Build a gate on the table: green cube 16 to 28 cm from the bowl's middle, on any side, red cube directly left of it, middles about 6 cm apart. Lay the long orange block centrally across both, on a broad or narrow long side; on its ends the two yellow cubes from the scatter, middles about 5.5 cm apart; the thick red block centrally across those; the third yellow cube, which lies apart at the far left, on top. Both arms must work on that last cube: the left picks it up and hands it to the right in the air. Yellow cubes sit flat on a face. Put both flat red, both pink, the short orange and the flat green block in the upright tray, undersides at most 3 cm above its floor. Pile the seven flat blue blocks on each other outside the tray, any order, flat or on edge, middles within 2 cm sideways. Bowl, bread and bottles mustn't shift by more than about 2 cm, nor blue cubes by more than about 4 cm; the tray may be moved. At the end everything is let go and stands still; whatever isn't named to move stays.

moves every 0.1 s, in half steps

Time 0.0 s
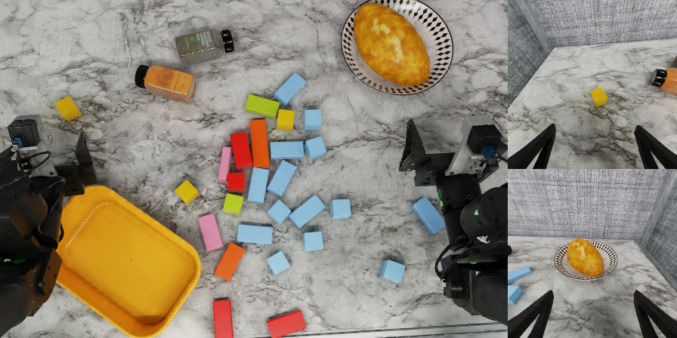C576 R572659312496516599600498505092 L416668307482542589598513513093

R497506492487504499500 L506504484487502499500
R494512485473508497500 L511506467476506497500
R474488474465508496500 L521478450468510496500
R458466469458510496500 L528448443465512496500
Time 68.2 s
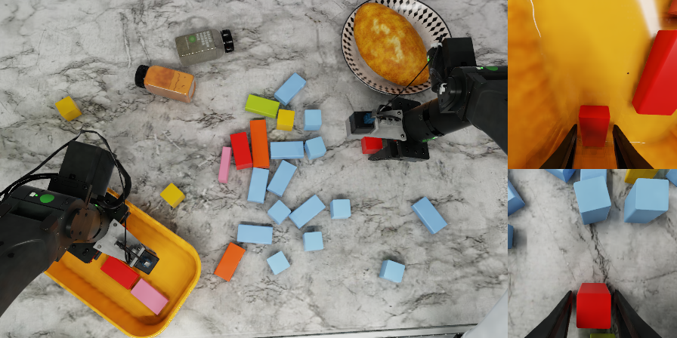C576 R551687311452587497496501600047 L435683274492599509444503417041

R502440503508500497500 L496412484500500500500
R501404504512500496500 L492398479486500505500
R491388511514508495500 L498402497485500503500
R480386517514514492500 L499414506491500501500
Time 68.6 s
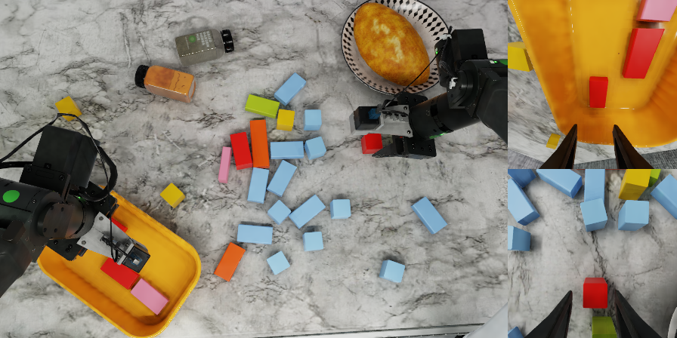C576 R551678311452587500497498600047 L435667275492599511444505417041

R478420514502528489500 L497454492490500503500
R476452507492540486500 L497482485490500503500
R480472502484548484493 L497498485490502503500
R484476502484554484493 L498500494494502502500
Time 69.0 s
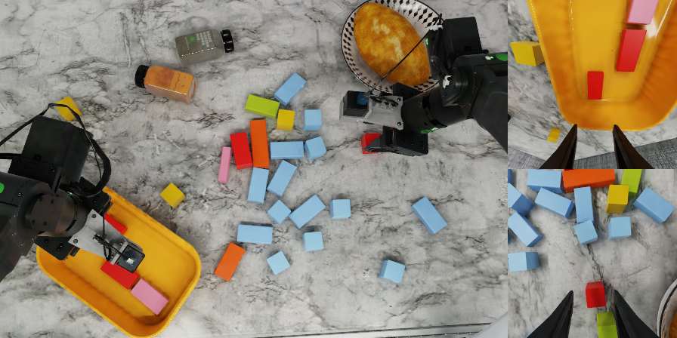C576 R546673310456590501512505599043 L434664274491599508444502417041

R482472503486556483500
R482472503486558483500
R478474501486558483500
R477476499484558484500
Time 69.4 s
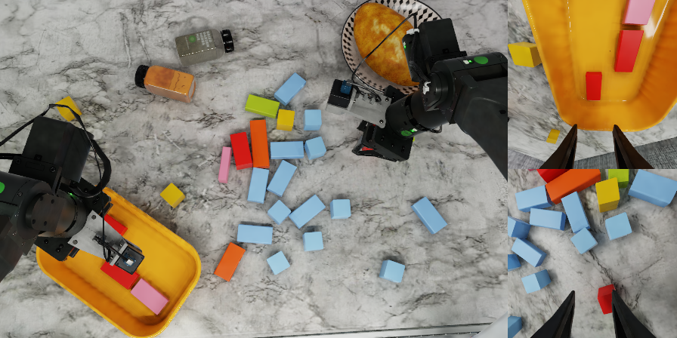C576 R542673308462592500537515592041 L434664273491599507443501418041

R476474500487558485500
R475472503487560485500 L502496503
R475470506487560485500 L501496502
R473470507488560484500
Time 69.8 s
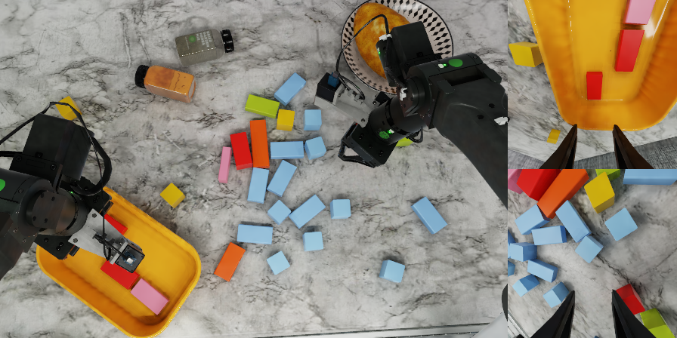C576 R538672305467595497559523577041 L434663274491599507443501418041

R473476510490558485500
R473482510488558487500
R472488513491560487500
R470492517495560486500
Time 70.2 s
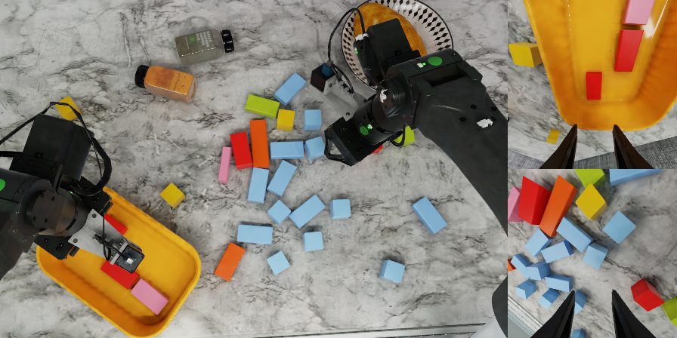C576 R532671304471596497578525557041 L434663274491599507443500418041

R469494512498562487500
R469492515501562487500
R472492515503564488500
R472492515506564488500
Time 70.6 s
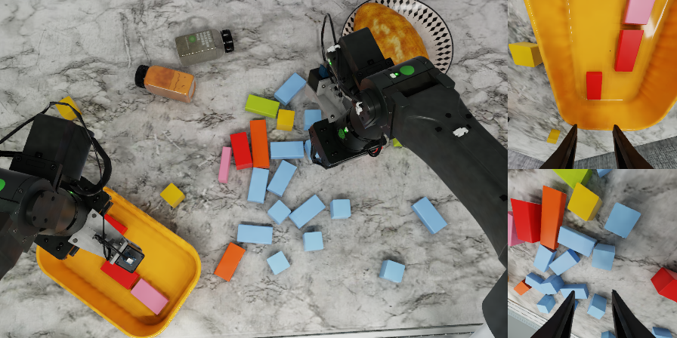C576 R527672301477597497592523533041 L434663274491599507443500418041

R471492514506564488500
R471492511506564488500
R473490510506564488500
R474490511506566488500
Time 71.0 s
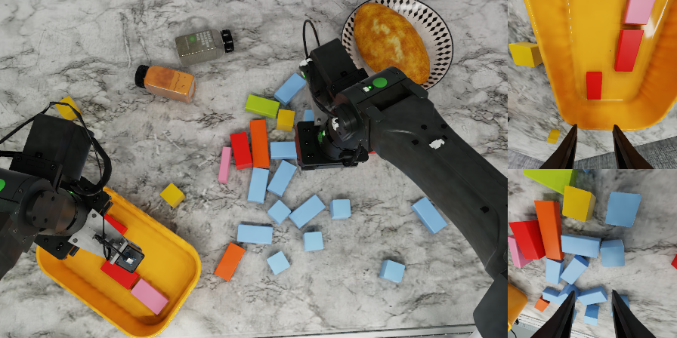C576 R522672299481598500598519506041 L434663274491599507443500418041

R472490513506566488500
R471490514506566488500
R472490515506564488500
R476492515506564488500
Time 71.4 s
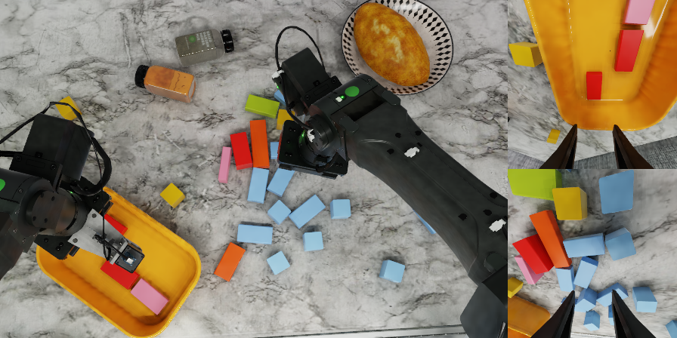C576 R517672297486599502597514478041 L434663274491599507443500418041

R478492521507564490500
R478492528511564492500
R481500526513548493500
R488506521513532493500
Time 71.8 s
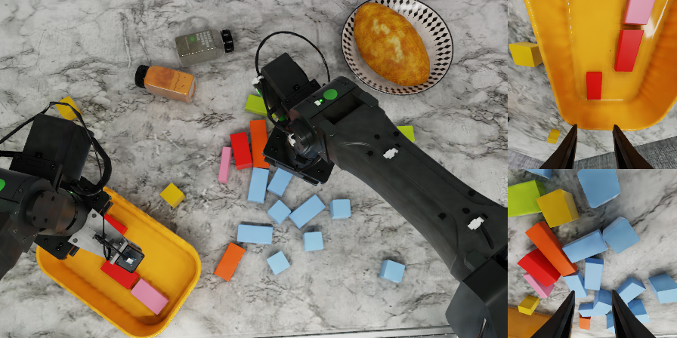C576 R513673297490599503589510455041 L434663274491599507443500418041

R490510520513518493500
R492512520511510495500
R493514517511506495500
R493516515511504495500
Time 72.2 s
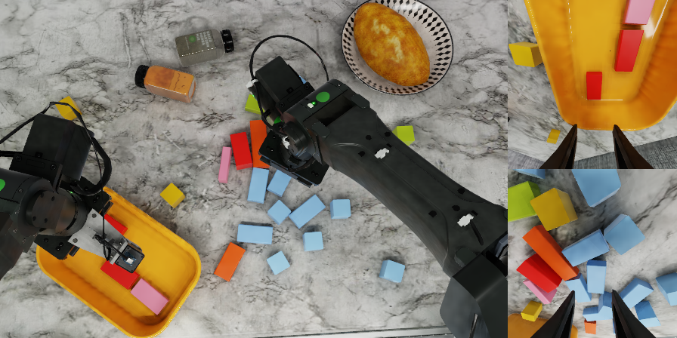C576 R512675298490599503586510451041 L434663274491599507443500418041

R494516512511504495500
R494514512510504493500
R496510515511502495500
R497504517511502495500
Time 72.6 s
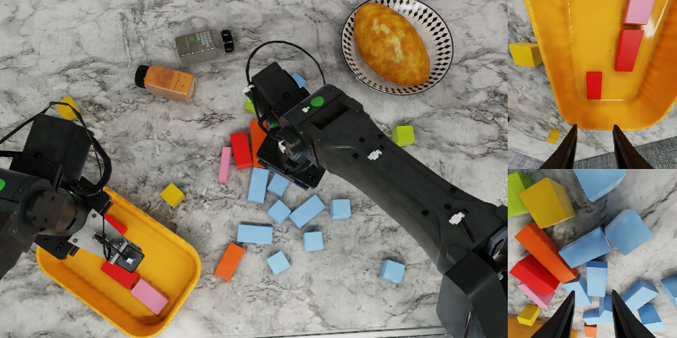C576 R511678297490600503586510450041 L434663274491599507443500418041

R500500517511502495500
R500500517511502495500
R500500517511502495500
R500500517511502495500
R500500517511502495500
R500500517511502495500
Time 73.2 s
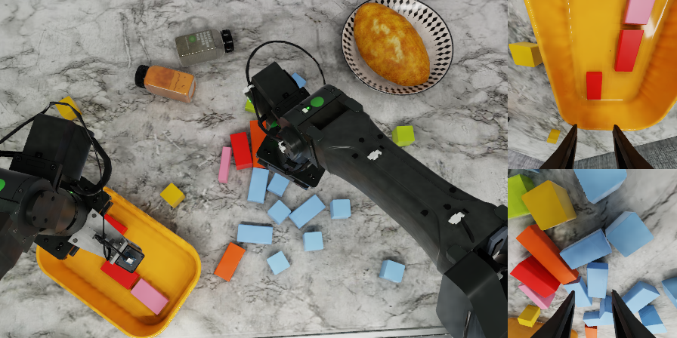C576 R511678298491599504586510450041 L434663274491599507443500418041

R500500514511502495500
R500498510508502497500
R500498507
hold
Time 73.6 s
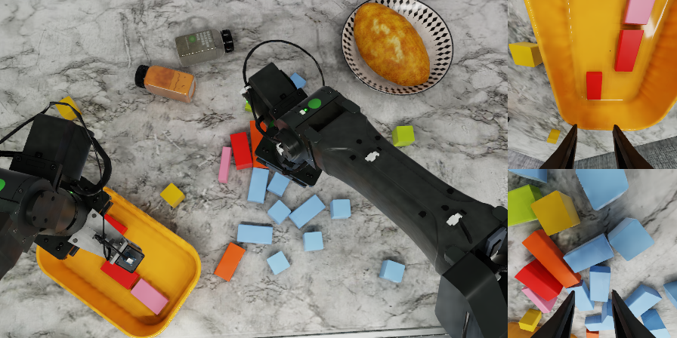C576 R511678299492599507586510450041 L434663274491599507443500418041

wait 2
R503512500498500497500
R503524498495500494500
R506538495493500493500
R505542494491500491500
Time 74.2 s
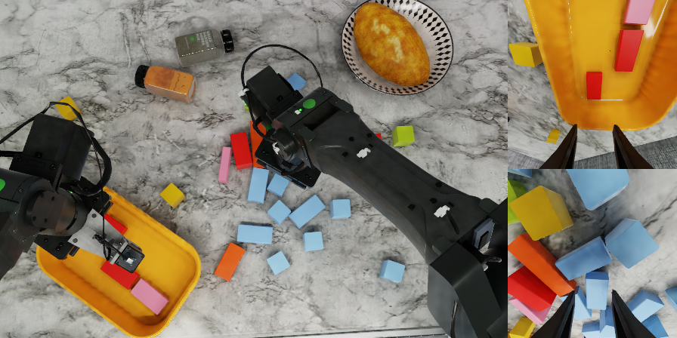C576 R512681298495600505586507450041 L434663274491599507443500418041

R505536494493500493500
R505532494493500493500
R504524495494498495500 L508500497499492498506
R502518496495498496500 L515498494499486498506
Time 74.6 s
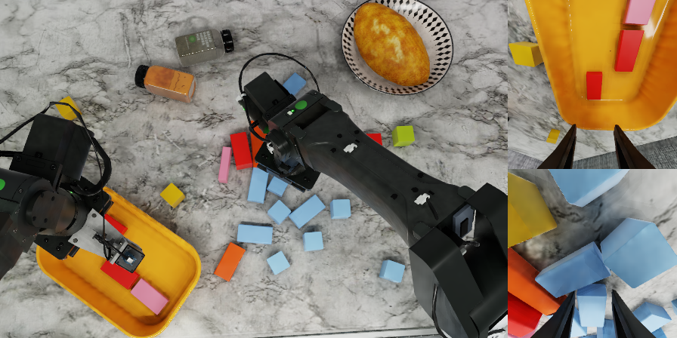C576 R513687298498600501586502449041 L434663274491599507444501417043

R502512496 L530494491498474497500
R502514496 L542492487497462495500
R502516496495500496500 L552492487497452492500
R502518496 L556496485494444492500
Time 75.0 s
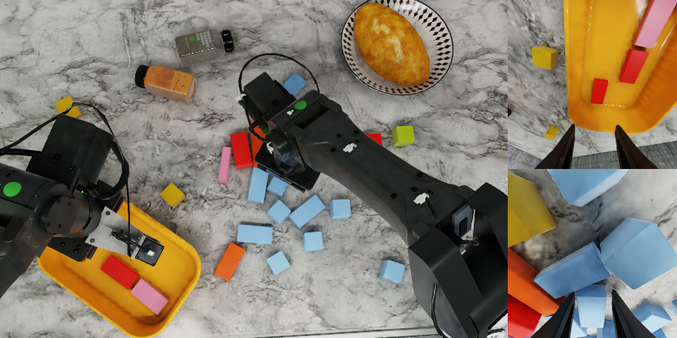C576 R513687298498600500586501449041 L440661273492599507454503411046

R502518496 L558500485493440490500
R502518496 L558500485495438489500
R502518496496498498460 L561502486496436488500
R502516496496498498460 L562502487497436490500
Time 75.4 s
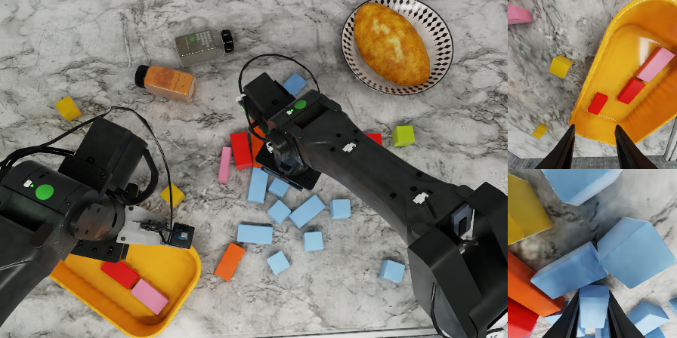C576 R513687297499600500586500449029 L449660272494600506479505402046

R499508498497498500473 L563504489496436488500
R497500500501498502473 L563506492496436488500
R496488501502498503473 L562508490495436489500
R496476501503498505490 L563510489496436491500
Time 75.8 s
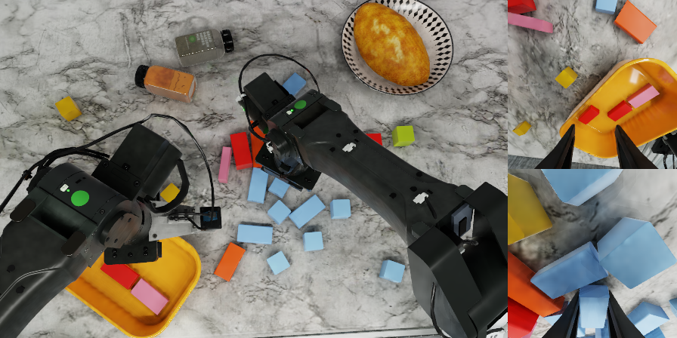C576 R513687297499600500586500449029 L459659270498600505509505401046

R500448503507498507490 L562512490494438492500
R502418503511498509490 L559514490493438493500
R505412504513498511490 L545512495494450495500
R526416499513484508490 L548516495494450495500
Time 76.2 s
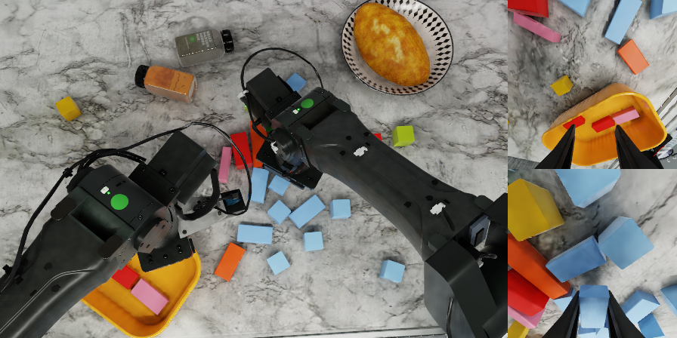C576 R513682297497600502586503450029 L467660269499600503531504405046

R545432495511468505490 L553518494494448495500
R572446483506458498490 L561522496493444493500
R585450481506452495490 L563526495493444493500
R567456484506458498490 L549522497495454494500
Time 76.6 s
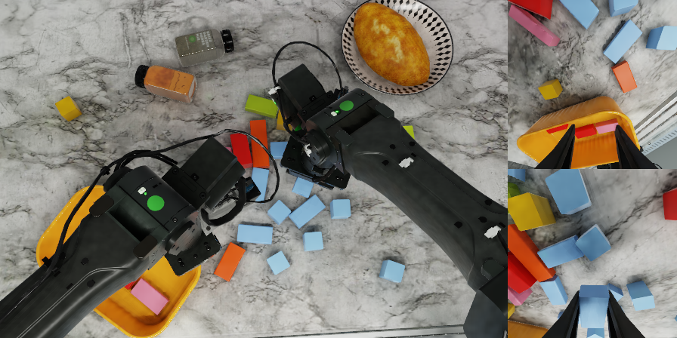C576 R523675295496600505593505465029 L475662267500600500554500416046

R566456482508454497490 L550524498495454494500
R570460481509450499490 L554524500495452494500
R560466484506458498490 L548522502497460495500
R564466486509456499490 L550524501497456495500
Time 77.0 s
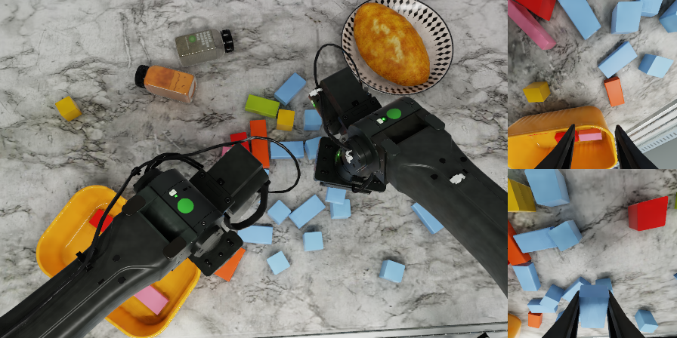C576 R534672292497600506598504483029 L481665266502600499570498428046

R567468487509452499490 L550526498495452494500
R557474484507460500490 L544522500497460495500
R562474487509456499490 L544528503497460492500
R567478487510450497490 L545530507499458491500
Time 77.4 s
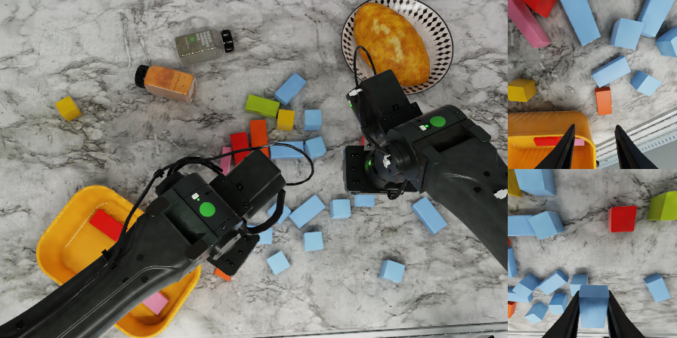C576 R544670290498600507600502501029 L487667265504600498582495443046

R554484486508458497490 L537526510500466493500
R561488488509456499490 L528546502497476500500
R565492491510450497490 L520562493495486503500
R551492488509458499490 L513558491495492503500
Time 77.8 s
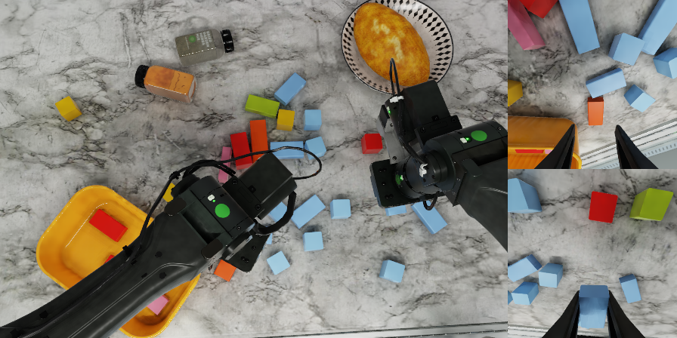C576 R555671286499600507598500519029 L491671265505600498587494452046

R556494489510456497490 L506546491495496503500
R556496492510452497490 L503528498
R549498489509456499490 L504522499
R548500495510456497490 L502520499
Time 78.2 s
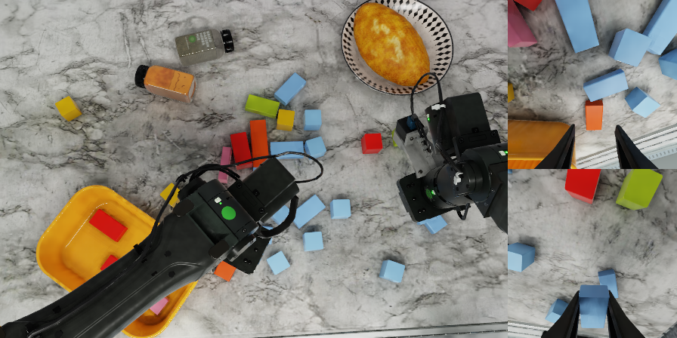C576 R565673284500600508594497535029 L491673265505600497588494452046

R537502500510454497490 L500520497
R528502502510458497490 L500522497
R520504503507470500490 L500520497
R511506502504480502490 L500520497
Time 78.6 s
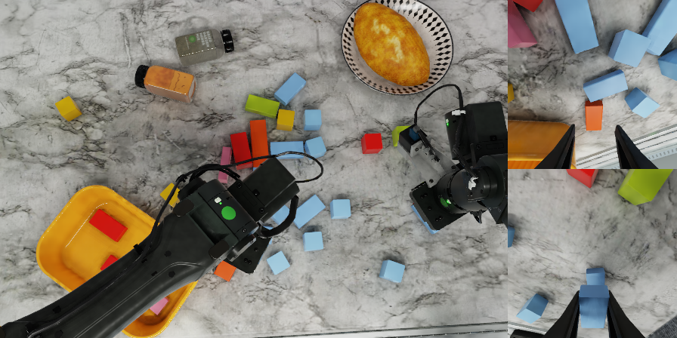C576 R570675283501600508587495550029 L491673265505600497588494452046

R504508499502488503490 L500522497
R503508498501492504490 L500520497
R502510496498494504490 L500520497
R503512498 L500522497
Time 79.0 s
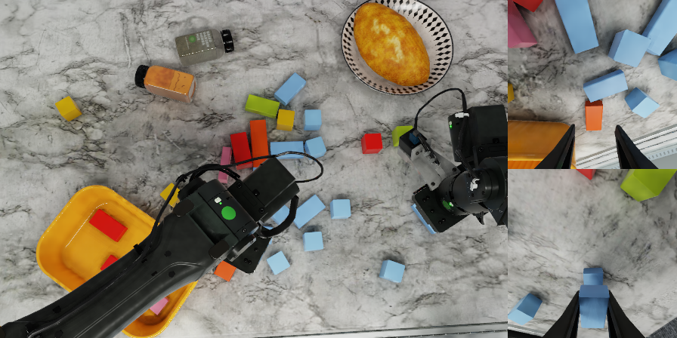C576 R572677282501600508585495552029 L491673265505600497588494452046

R504514495498498504490 L500520497
R504514495498498504490 L500520497
R500508497 L499522496
L500520497
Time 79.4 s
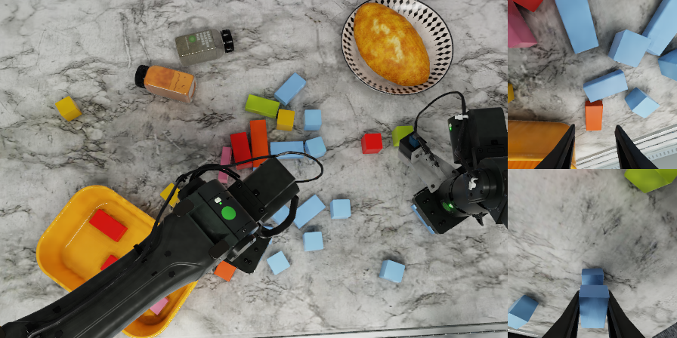C576 R573679281502600506585496552029 L491673265505600497588494452046

L500522497
L499520496
R497498500 L499522496
R496498498 L499522496
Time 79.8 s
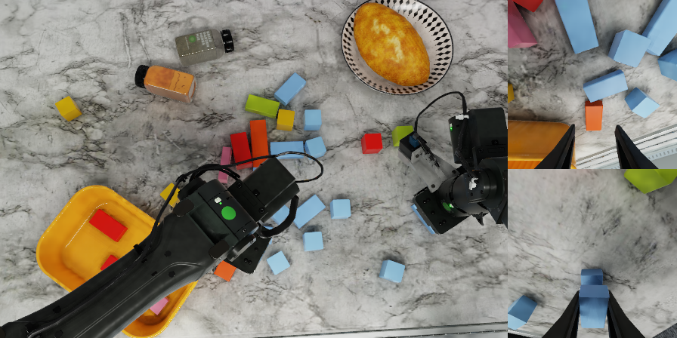C576 R573679282501600506585495553029 L491673265505600497588494452046

R496498498 L500520497
R494498499 L499520496
R494496499 L499522496
R496496501 L499522496
R496496501 L499520496
R496496501 L499520496
R494496502 L499522496
R494496502 L499522496
R496496501 L499522496
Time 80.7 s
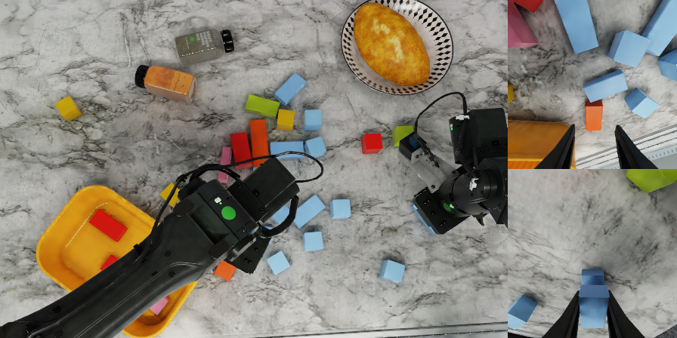C576 R573680281501600506585496553029 L491673265505600497588494452046

R496496501 L499520496
R496496501 L499520496
R496496501 L499520496
R497496502 L498518497
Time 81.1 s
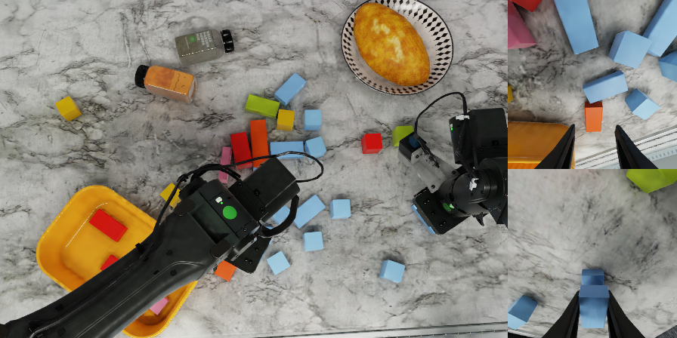C576 R573680281501600506585496553029 L491674265505600497588494453046

R497496502 L498516497
R497496502 L497516495
R498496501 L497516495
R498496501 L497516495
R498496501 L498516497
R498496501 L499516496
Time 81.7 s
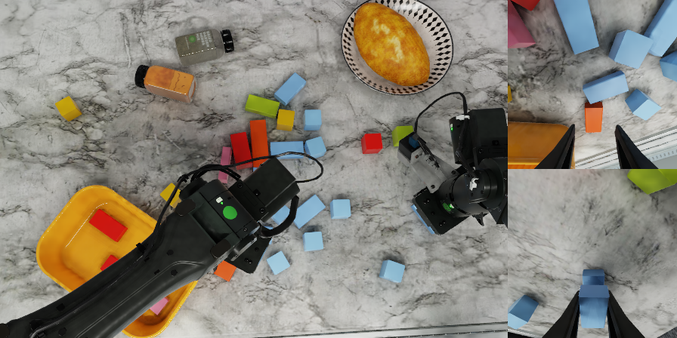C576 R572680281500600506585497553028 L491675265505600497588494453046

R498496501 L499514496
R498496501 L499510496
R498496501 L498510497
R500496503 L498510497
L498524494496500505500
R500496503 L499536491493500507500
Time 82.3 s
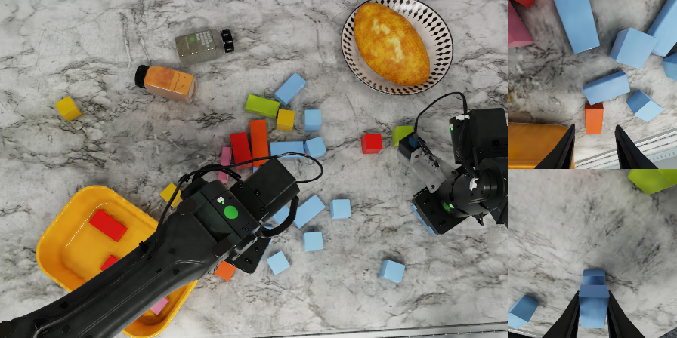C576 R572680281500600506585497553028 L491675265505600496588494453046

L496550488491500511500
L495558486489502513500
L493552487489500513500
L492544489491500511500
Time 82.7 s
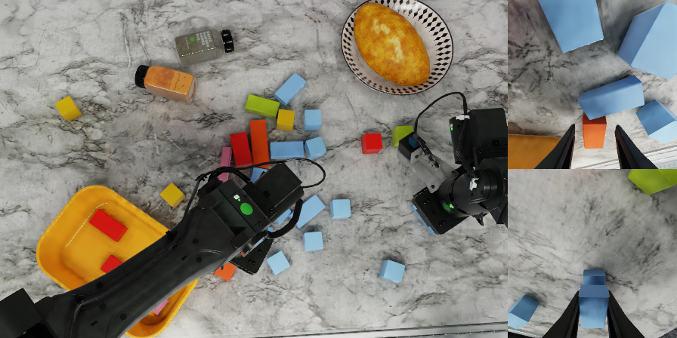C576 R572680281500600506585497553028 L491683264498600491588497453046

R501496502 L493534490493500510500
L494526492495500506500
R502506503499500498490 L494522492495500506500
R503516505497498500490 L495518494496500505500
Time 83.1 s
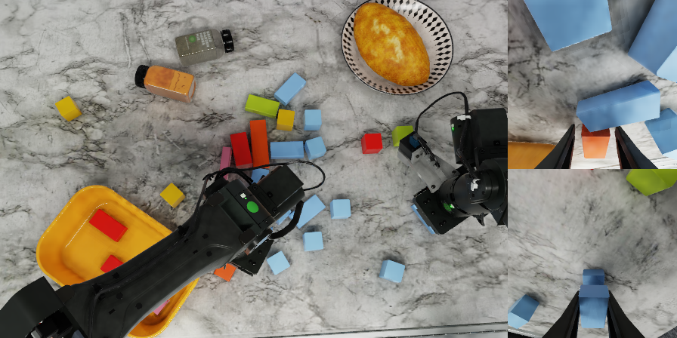C576 R572679282500600507585497553028 L490686263496599489588498453046

R504524502493498500490 L495518494496500505500
R503530498489498498490 L494520492495500506500
R501528494487498499490 L494520492496500505491
R500522493490496500490 L494520492496500505491
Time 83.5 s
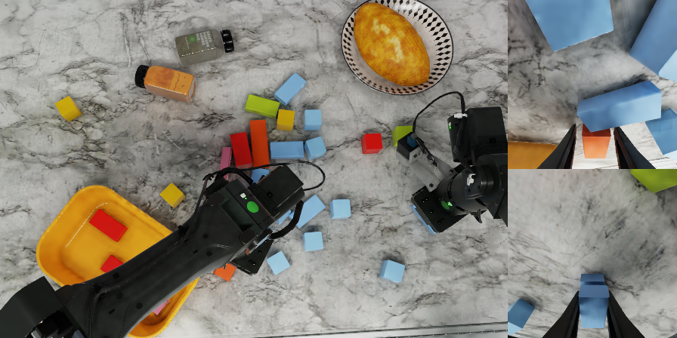C576 R573682282500600504584498554028 L490686263495599489588499453041

R499514496493498500490 L495520494496500505460
R499510496 L497520492495500503461
R500510497 L496520491495500503472
R500510497 L496520491495500503472
R500510497 L497520492495500503472
R500510497494500499520 L498514494
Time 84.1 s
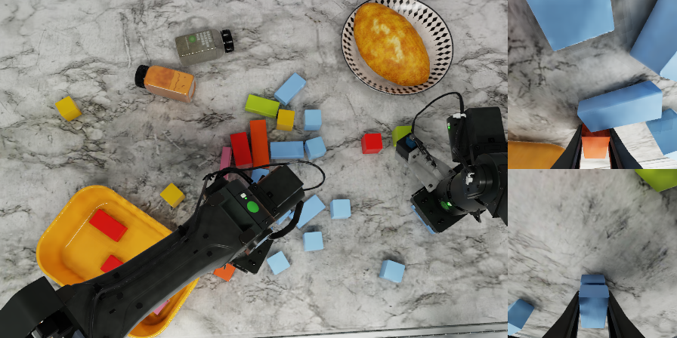C576 R573682282499600503584499555029 L490686263495599489588499453028

R500510497494500499520 L499508496498500501490
R500504497497500500518 L498494494
R500500500 L495482494502500499490
R500492500502500499500 L493452490
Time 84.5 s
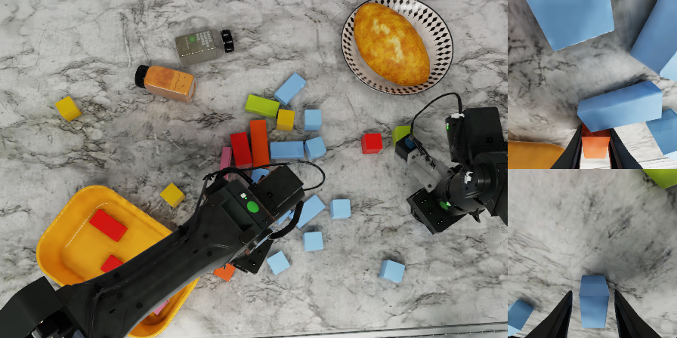C576 R573683281500600502584499555047 L490686263495599489588499453028

R501486502504500499500 L489424488502500496490
R501482502506500498500 L489410488
R501456504514500500500 L494378495
R502434506519500499500 L492358496
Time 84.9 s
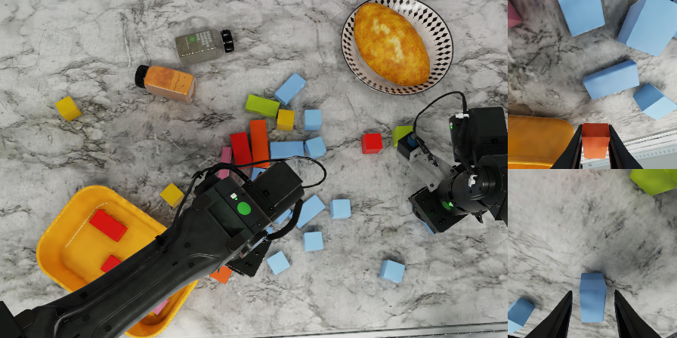C576 R573680282499600507584497555047 L490674262497599490588498453028

R483436510515492497500 L483362500503502498490
R464450516509484496500 L470374499505504497490
R458470518501482494500 L460404496503506498490
R444486518497476492500 L457432499504518499490
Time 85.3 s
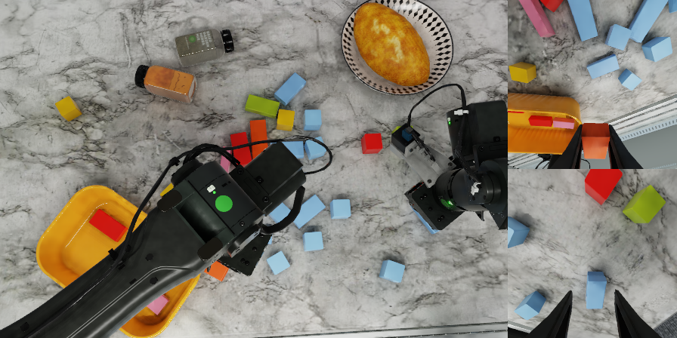C576 R567672285498599513579493561047 L489657263501600493587496451028

R434494521496472491500 L461452501504528499490
R432498522497472490500 L467464502507534500490
R429498521497470490500 L465468506512538499490
R429496524497470490500 L461468508513542498490
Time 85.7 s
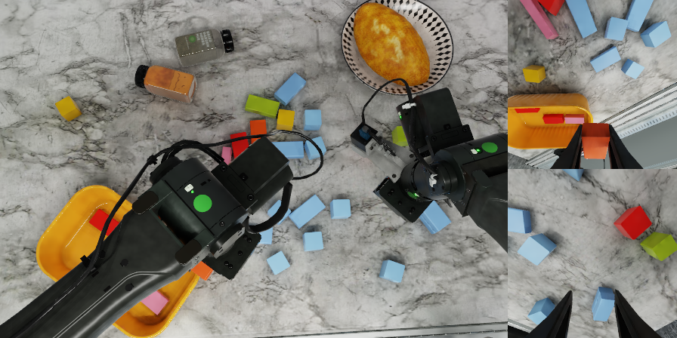C576 R555672288499599511567492574047 L485654263501600495579496439028

R433496523497470490500 L459472508513540498490
R430498523497468490500 L454480508514542500490
R428498520496468488500 L451486508514544500490
R434500518496470488500 L457488509514540500490
